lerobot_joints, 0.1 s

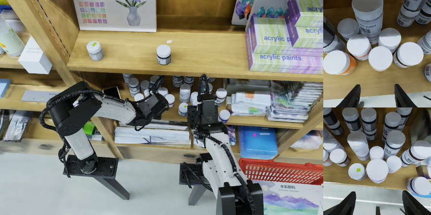R joints 11 43 17 -18 5 4, 247 -196 136, 73 6 -69, 9 -100 1, 69. L joints -52 98 39 2 -31 -37, 285 7 72, 69 -5 -72, -8 -100 -1, 51. Camera -214 -112 946, 49 8 -87, 9 -100 -4
{"right_j1.pos": 10.9, "right_j2.pos": 43.3, "right_j3.pos": 17.5, "right_j4.pos": -17.6, "right_j5.pos": 4.6, "right_j6.pos": 3.5, "right_grip.pos": 73, "left_j1.pos": -52.0, "left_j2.pos": 97.6, "left_j3.pos": 38.5, "left_j4.pos": 2.1, "left_j5.pos": -31.0, "left_j6.pos": -37.3, "left_grip.pos": 54}

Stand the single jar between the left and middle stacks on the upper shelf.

{"right_j1.pos": 10.4, "right_j2.pos": 43.9, "right_j3.pos": 16.3, "right_j4.pos": -14.9, "right_j5.pos": 2.5, "right_j6.pos": 2.1, "right_grip.pos": 74, "left_j1.pos": -51.1, "left_j2.pos": 99.5, "left_j3.pos": 40.6, "left_j4.pos": 2.3, "left_j5.pos": -30.2, "left_j6.pos": -35.9, "left_grip.pos": 53}
